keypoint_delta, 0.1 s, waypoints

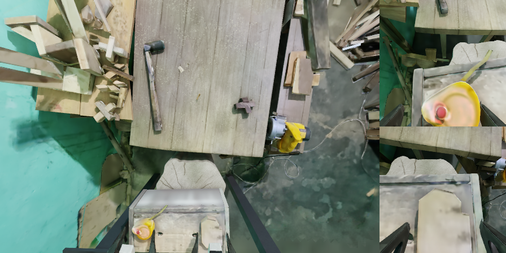R 48 472 -362, 1 81 58, 100 -3 3, 84. L -180 473 -355, 5 72 69, 99 3 -10, 87. Camera 500, -4 100 -5, 100 4 0

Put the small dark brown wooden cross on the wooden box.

R504462513490495501499502502 L504452508509498500500503501
